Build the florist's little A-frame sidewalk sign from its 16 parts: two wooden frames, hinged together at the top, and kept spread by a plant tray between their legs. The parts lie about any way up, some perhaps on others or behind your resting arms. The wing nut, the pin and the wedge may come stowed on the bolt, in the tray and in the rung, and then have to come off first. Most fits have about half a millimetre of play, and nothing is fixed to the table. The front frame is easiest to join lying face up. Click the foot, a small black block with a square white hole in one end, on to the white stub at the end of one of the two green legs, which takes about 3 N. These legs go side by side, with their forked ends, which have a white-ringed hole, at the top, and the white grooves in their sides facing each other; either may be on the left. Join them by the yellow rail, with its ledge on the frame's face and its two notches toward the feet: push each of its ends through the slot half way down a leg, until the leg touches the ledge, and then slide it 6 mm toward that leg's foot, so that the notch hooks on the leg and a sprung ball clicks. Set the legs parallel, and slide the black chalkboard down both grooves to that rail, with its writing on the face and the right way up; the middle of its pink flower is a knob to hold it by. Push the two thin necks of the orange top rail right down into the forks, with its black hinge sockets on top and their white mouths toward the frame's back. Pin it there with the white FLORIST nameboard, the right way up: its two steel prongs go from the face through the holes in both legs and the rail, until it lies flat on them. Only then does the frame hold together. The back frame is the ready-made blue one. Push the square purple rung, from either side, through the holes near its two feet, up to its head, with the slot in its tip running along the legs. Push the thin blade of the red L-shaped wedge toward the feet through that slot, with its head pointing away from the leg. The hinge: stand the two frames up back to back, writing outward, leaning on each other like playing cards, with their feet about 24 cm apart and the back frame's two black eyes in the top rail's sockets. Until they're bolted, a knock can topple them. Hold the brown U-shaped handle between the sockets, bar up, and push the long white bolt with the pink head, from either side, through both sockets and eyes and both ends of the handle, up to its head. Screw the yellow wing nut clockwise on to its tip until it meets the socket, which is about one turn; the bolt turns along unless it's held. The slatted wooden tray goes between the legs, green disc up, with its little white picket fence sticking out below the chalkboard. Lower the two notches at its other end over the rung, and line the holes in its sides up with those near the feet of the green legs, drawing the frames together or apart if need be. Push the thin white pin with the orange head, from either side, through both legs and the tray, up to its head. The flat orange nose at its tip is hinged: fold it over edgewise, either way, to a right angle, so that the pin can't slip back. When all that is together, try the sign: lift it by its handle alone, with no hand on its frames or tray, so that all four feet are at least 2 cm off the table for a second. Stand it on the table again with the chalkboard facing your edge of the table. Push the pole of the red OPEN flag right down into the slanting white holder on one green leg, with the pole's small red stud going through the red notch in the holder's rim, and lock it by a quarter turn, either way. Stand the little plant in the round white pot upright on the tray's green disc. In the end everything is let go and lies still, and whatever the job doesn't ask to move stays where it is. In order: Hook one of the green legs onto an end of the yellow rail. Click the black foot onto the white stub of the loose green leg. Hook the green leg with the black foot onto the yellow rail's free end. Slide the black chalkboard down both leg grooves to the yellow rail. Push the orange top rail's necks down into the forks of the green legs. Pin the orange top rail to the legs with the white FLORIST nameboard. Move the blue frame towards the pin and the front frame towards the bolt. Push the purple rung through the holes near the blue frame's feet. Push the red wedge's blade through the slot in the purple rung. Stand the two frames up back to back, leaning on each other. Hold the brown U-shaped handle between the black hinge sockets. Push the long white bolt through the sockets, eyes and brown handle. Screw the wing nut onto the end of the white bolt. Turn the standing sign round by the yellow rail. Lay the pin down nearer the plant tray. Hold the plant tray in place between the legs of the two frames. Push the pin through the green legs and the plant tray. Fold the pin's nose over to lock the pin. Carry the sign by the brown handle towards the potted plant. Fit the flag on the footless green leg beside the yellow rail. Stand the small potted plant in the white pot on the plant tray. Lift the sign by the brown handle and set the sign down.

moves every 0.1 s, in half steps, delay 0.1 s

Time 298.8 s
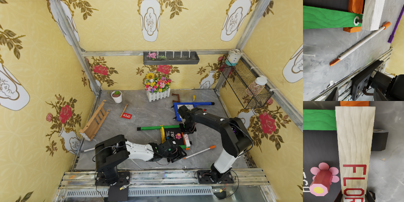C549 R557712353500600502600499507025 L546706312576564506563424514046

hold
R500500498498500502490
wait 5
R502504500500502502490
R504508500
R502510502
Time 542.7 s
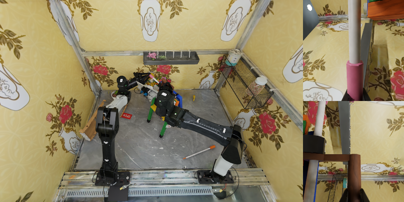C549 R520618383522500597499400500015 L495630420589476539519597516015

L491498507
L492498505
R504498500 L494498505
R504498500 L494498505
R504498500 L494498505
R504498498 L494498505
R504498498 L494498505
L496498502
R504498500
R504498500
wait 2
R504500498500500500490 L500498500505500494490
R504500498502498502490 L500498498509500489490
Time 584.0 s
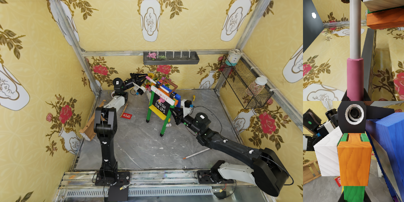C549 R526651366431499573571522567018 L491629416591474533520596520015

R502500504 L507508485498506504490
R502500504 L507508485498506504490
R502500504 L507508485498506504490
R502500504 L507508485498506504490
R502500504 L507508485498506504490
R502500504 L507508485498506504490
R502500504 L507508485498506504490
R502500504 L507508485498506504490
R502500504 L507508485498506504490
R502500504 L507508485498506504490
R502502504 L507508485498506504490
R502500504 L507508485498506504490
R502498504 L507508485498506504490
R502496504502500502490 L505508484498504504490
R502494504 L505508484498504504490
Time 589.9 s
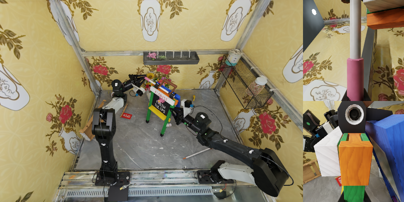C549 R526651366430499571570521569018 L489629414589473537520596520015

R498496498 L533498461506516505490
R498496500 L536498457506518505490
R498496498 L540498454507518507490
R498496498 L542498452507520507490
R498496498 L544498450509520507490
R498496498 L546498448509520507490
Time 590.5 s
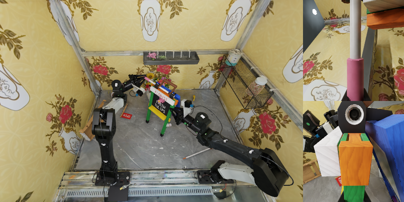C549 R526651366430499571570521569018 L489629414589473537521596521015

R498496498 L546498448507520507490
R498496498 L546498448507520509490
R498496498 L546498450507522509490
R498496498 L535502465503516508490
R498496500 L522504478500508504490
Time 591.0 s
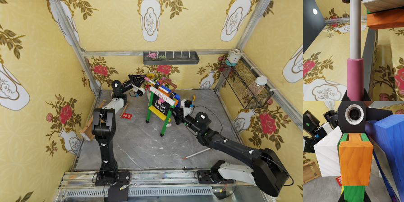C549 R526651366430499571570521569018 L489629414588472537521595522016

R498496500 L524504478500510504490
R498496500 L524504476500510504490
R498496498 L524504476500510504490
R498496500 L524504476500510504490
R498496500 L526504476500510504490
R498496500 L526504476500510504490
R498496500 L524504476500510504490
R498496498 L524504476500510504490
R498496498 L526504476500510504490
R498496500 L524504476500510504490
R498496500 L524504476500510504490
R498496498 L526504476500510504490
R498496500 L526504476500510504490
R500498500500500502490 L515502485500506502490
L508500495500502500490
L507500493
L507500493
R500498500500500500517 L507500493
R500498500500500500517 L507500493
R500498500500500502515 L507500493
R500496498 L496510504
R500494498 L480522522490494501490
R502494500 L476524526488494501490
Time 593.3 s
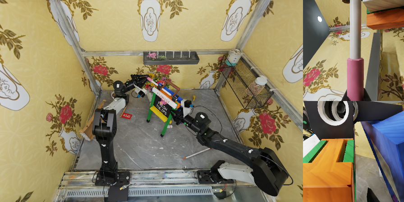C549 R526651366430499571569521569034 L493626409590470531522594526016

R515496485 L478524524488494501490
R529498469 L482522522490494501490
R540498456 L487516517494496501490
R544508452 L493512513
R541504458494500495500 L499508508
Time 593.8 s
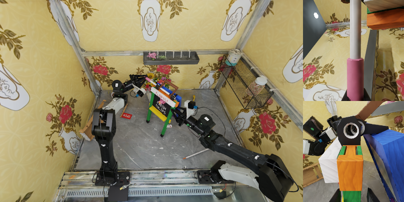C549 R530647361430493571569521569034 L491628411590473534521595522016

R535498463489500491500 L499508506
R526482472487498489500 L499506506
R518464478487498491500 L501506506
R518448498481494492500 L500504504
R521446508471490492500 L502502504
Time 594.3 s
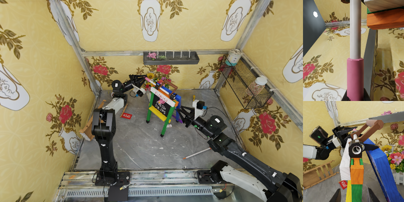C549 R536639356431493572569521569034 L490628412590473535521595521015

R527456532453484492500 L504502502
R522472546437476493500 L504502502
R516494549429470494500 L504502502
R510512541423466497500 L504502502
R499526534423466497500 L504502502
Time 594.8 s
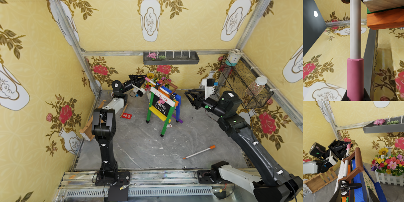C549 R544618368428506569567534566034 L490628412589472535521595522015

R494516525430468500500 L504502500
R477518514448474501500 L504502500
R466534507458480502500 L504502500
R458548504470486501500
R451542508480490500500
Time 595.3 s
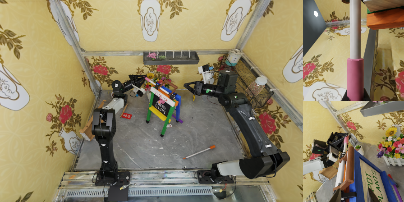C549 R543617378421524556559554560034 L490628412589472535521595522015

R462528505488492501500
R480514504494498501500
R496502502
hold
hold
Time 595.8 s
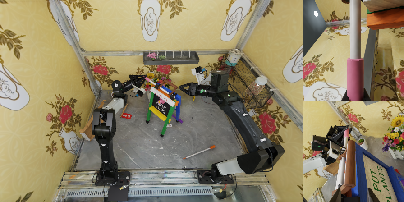C549 R537622379418528551556558559034 L490628412589472535521595522015

hold
hold
hold
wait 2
R488504501
R474508502
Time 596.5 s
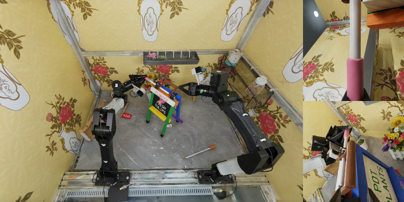C549 R537622379419528551557558558034 L490628412589472535521595522015

R468510507
R469514515
R478518524
R482522526
R483516517498502496500
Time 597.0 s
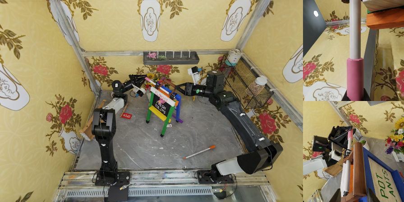C549 R532622379418527551556557560034 L490628413589472536521595522015

R489508511501502494500
R494496505509502489500
R494488501515502485500
R490486495520502478492
R485486489526502472492
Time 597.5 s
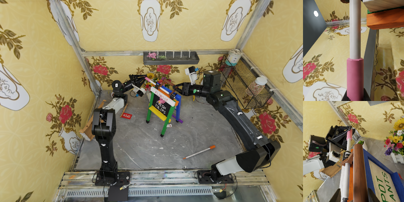C549 R530622380420528553559554560034 L490628412589472536521595522015

R481480484531500467493
R474474476533496467500
R474472478528492477500
R470470477527490482500
R466468473527486486500
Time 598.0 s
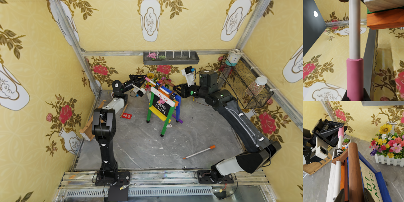C549 R530623380431538562572533561025 L490629412589472535521595522015

R463466471525486488500
R461464467525482490500
R457462462523482490500
R454460458523480492500
R454462458522478494500
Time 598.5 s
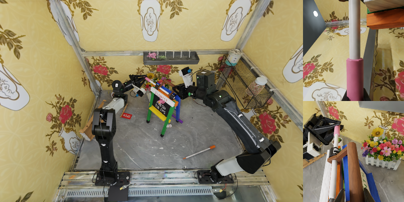C549 R527622379437539567576516563025 L490629412589472535521595521015

R475474472514486497500 L496498500
R499480490510494497500 L492498501
R506480495508498499500 L494498501
R508480497508498501500 L494498501
R508480497506500501500 L494498501
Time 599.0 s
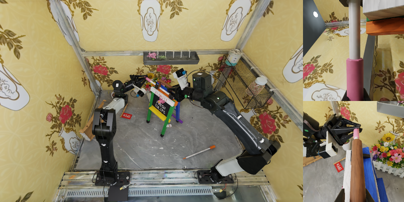C549 R521620374432538563571511570024 L491629412590472535521595522015

R508480497506500501500 L494498501
R506482495 L494498501
R504486496 L494498501
R504490498 L494498501
R502496500 L494498501
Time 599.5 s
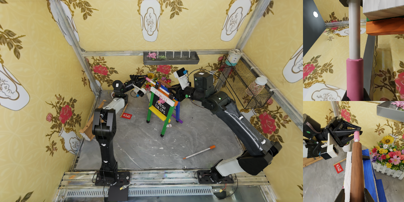C549 R522618374432536564571509570024 L491629412590472535521595522015

L496498500
L496498500
L496498500
L498498498
L498496498
L498496498
L498496498
L498496498
L500496498
L504498496
L505500492502502500490
R498504502 L507500491
L509500489502504502490
L509500489
L511500487
L513500485
L513500485
L515500483
L516500481
L516500481
L518500478
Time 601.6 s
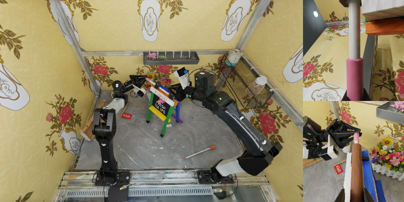C549 R522617374432535564570509570024 L490629412589472535521595522015

L520500478
L522500478
L522500478
L520500478
L520500480
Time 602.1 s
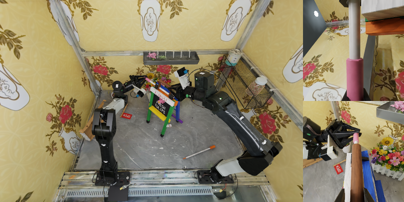C549 R522617374432535564570509570024 L490629412589472536521595522015

L522500480
L522500480
L521500482
L519502486498506502490
L515506491496506502490
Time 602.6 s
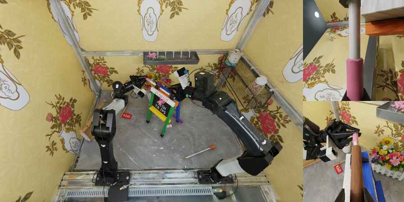C549 R522617374432535564570509570024 L491628410589471535521595524015

L508510495494504503490
L504512500492504501490
L504514500492504501490
L504514500492504501490
L504514500492504501490
L504514500492504501490
L504514500492504501490
L504514500492504501490
L504514500492504501490
L504514500492504501490
L498514504492504501490
L493514507492502501490
L489516509492502501490
L485516509492500501490
L483516512492500501490
L479516514492498501490
L477518514490498501490
L475518516490498501490
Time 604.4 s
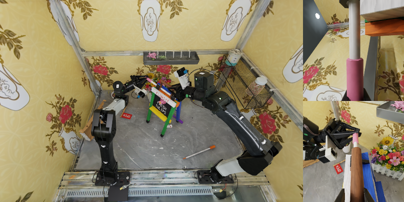C549 R522618374432535564571509570024 L492627410589471535521595525015

L475516516492498501490
L475512514494498501490
L477508512
L475502512
L475502512
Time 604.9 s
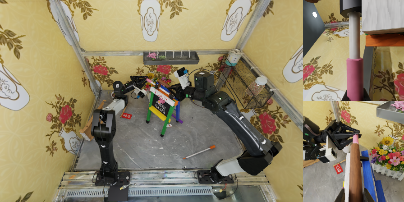C549 R522618374432535564571509570024 L492629410590473535520596521015

L475502512
L475502512
L479502512
L481502512
L483502512
L487502511
L491502511
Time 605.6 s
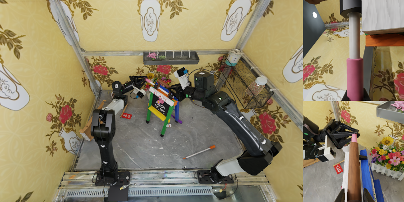C549 R522618374432535564571509570024 L491629410590473535520596521015

L495502510
L495502508
L497502508
L497502506
L497502506
L497502506
L497502506
L497502506
L497502506
L497502506
L497502506
L497502506
L497502506
L497502506
L498502504
L498502504
L498502504
L498502504
L498502504
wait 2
R498506500506500501500
R496512502514500505500
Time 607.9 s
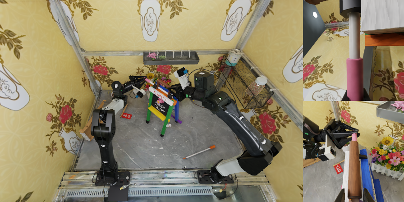C549 R522618374432535564571509570024 L490629410590473535520596522015

R496512500519500506500
R500492498527502508500
R502464496531502511500
R502460496535502511500
R500468496533502511500
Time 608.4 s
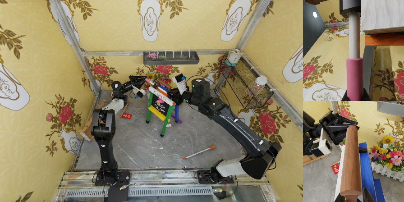C549 R521626375431531565570507571024 L490629411590473535520596522015

R500470496527502508500
R502470498519504506500
R504470498514504503500
R504474496510504503500
R503480494508502501500
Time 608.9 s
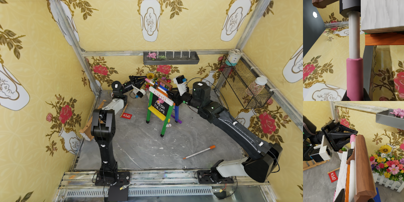C549 R521625376430522568570502571024 L490629411590473535520596522015

R503482492506502501500
R505484494
R505486494
R504492496
hold
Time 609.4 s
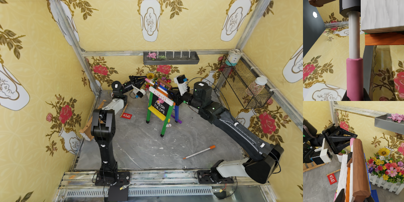C549 R521622375431520569571500571024 L490629411590473535520596522015

hold
R498504502
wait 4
R500502500500500500476
R500502500500500500476
R500502500500500500491
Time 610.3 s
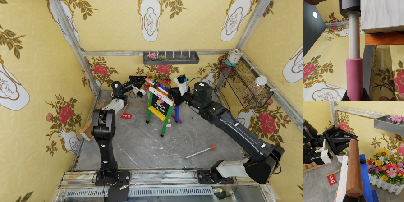C549 R521622375431519569571500571009 L490629411590473535520596522015

R500502502498500500491
R500504502498500500491
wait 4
L504500496
L507500491502504502490
L509498489
L511498485
L513498485
L515498483
L516498481
L518498478
L520498476
L522498474
L524498472502506502490
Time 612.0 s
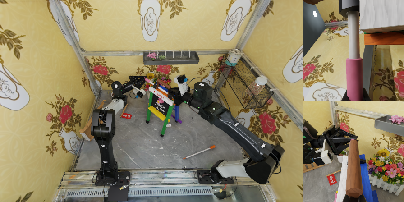C549 R521622375430519569571500571009 L490629411589473536520595522015

L525498470502506502490
L527498470502508502490
L528498471502508502490
L528498471500510504490
L528498471500510504490
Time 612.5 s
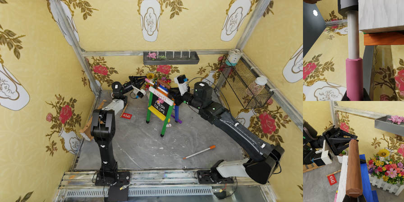C549 R521622375430519569571500571009 L489629411589472537520595523016

L528498471500510504490
L528498471500510504490
L528498471500510504490
L527498470500510504490
L527498470500510504490
L525498470500510504490
L525498470500510504490
L527498470500510504490
L527498470500510504490
R502492500502500502491 L522498476502508502490
R504484500504502504491 L516498481502508502490
R502478498506500505492 L518498480502508502490
R499472494508498505491 L518498480502508502490
R497482492504496504491 L520498478502508502490
R493492493502496502492 L520498478502508502490
R494504495498496500492 L520500478502508502490
R496518498496498496491 L520498478502508502490
R498522500494500495492 L520498478502508502490
R500528504494502495492 L522500476502508502490
R505520506496502496492 L522500476502508502490
R507514507496504496491 L522500476502508502490
R506502505500504500492 L522500476500508504490
R504488502504502502492 L522500476500508504490
R502480498506500503492 L522500476500508504490
R502470496508500505492 L522498474502508504490
R497474492508498505492 L522498474502508504490
R495478490506496505492 L522498474502508504490
R495490492504496502492 L524500474500508504490
R498502496500498500492 L524500474500508504490
R500500498 L524500474500508504490
R502500502500500500492 L522498474502508504490
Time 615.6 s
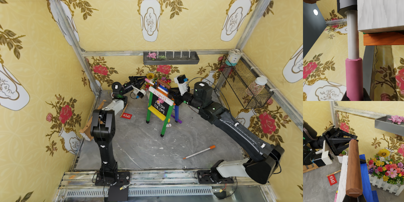C549 R521622375430519569570500571009 L489629411588472538520595524016

L522498474502508504490
L522498474502510504490
L522500474500510504490
L522500474500510504490
L524500474500508504490
L522500476500508502490
L522498476500510504490
L522498476500510504490
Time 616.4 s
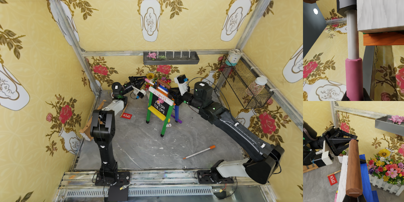C549 R521622375430519569570500571009 L489629410587471539520595525016

L522500476500510504490
L522498476500510504490
L522498476500510504490
L522498476500510504490
L522498476500510504490
L522498476500510504490
L516498481500508502490
L513498485500506502490
R500498500500502500514 L513498485500506502490
R500498500500502500509 L513500487500506502490
R502498500502502500506 L513500485500506502490
R502494498 L513500485498506502490
R504488496 L513500485498506502490
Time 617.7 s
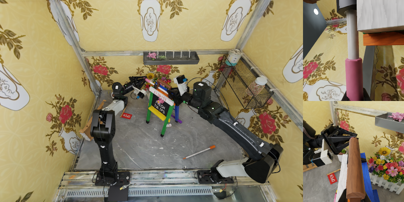C549 R521623376430520569571501571017 L490629410587471539520595525016

R503488494 L513500485498506502490
R501488494 L513500485498506502490
R501488494 L513500485498508502490
R501488494 L513500485500508502490
R501488494 L513500485500508502490
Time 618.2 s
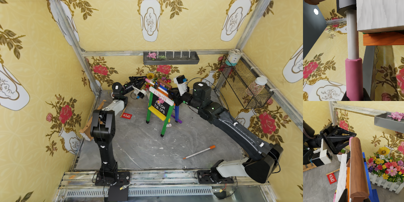C549 R521624376431521569571501570017 L490629410587471539520595525016

R502490496 L513500485498506502490
R500492498 L513500485498508502490
L513500485498508502490
L515500483498508502490
L514500481498510502490
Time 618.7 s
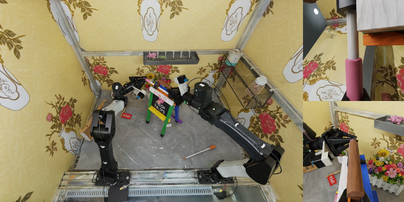C549 R521622375431518570571500571017 L490629410587471539520595525016

L516500481498510504490
L518500478498510504490
L518500478498510504490
L518498478500510504490
L518498478500512504490
L518498480500512504490
L518498480500512504490
L518498480498512502490
L518498480500512502490
L518498480498512504490
L516500481498510504490
L518500480498510502490
L516498481500510502490
L516498481500510504490
L516500481498510504490
L511500487500506502509
L505498492502502500500
L505498492
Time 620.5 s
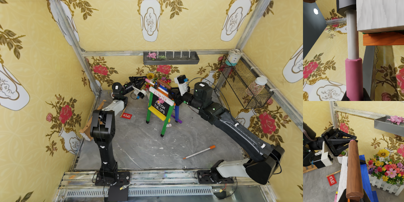C549 R521622375431518570571500571017 L490629410587471539520595526016

L507498491
L507498493496504498500
L507498493494506499500
L507500493494506499500
L507500491494506499500
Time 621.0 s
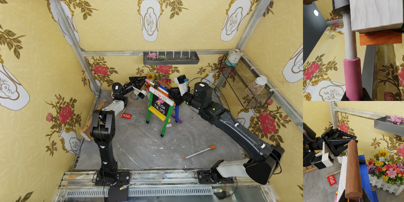C549 R521622375431518570571500571017 L490629410587471539518594529017

L507500493494506499500
L505500494494506499500
L505500494494504499500
L505498494494504499500
L505498494496504498500
L503498494
L503498494
L504498496
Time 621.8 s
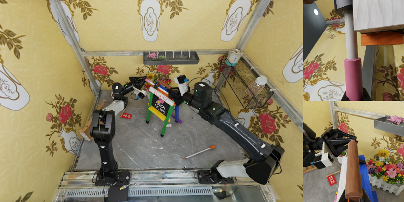C549 R521622375431518570571500571017 L490629410587471539520594527017

L504498496
L504498496
L504498496
L504498496
L504498496
L504498496
L504498496
L504498496
L504498496
L504498498
L504498498
L502498498
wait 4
L505498494500502502500
L511498489502504502500
L513498487
L507498489
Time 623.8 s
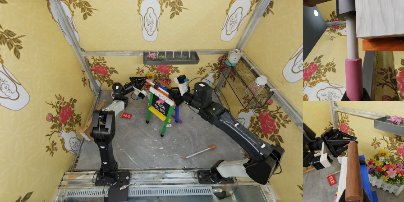C549 R521622375431518570571500571017 L491629408588472537520595525016

L500498498
L496500502
L496502504500498498500
L496504504
L496500502502496500500
L496496500
L496496500504496498500
L498494500
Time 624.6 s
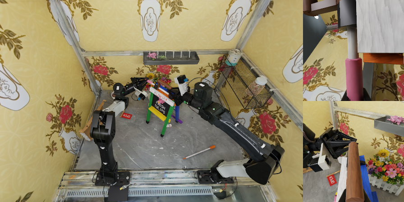C549 R521622375431518570571500571017 L493629407589472535520595525016

L498496502
L498498502
hold
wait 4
L493498507
L487498511
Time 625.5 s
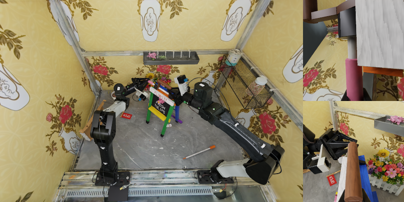C549 R521622375431518570571500571017 L494629405590472534520594526016

L487498511
L489498511
L489498509
L489498509
L489498509
L491498509
L493498507
L495498506
L496500504
L496498504
L494500505
L496500504
L496500504
L496500504
L496500504
L496500504
L496500504
L496500504
L504500496500502500500
L509498489502504502500
L513498485
L517498483
L518500480
